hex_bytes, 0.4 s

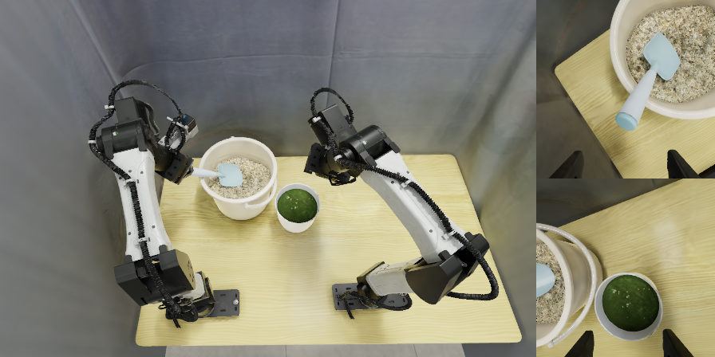R 120 671 424, -14 90 41, 94 25 -23, 52. L -232 660 430, 17 90 39, 84 8 -54, 62. Camera 941, -1 86 51, 100 1 0

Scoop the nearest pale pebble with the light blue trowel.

6E86248A982A80199773C83281888073D80DA4459E
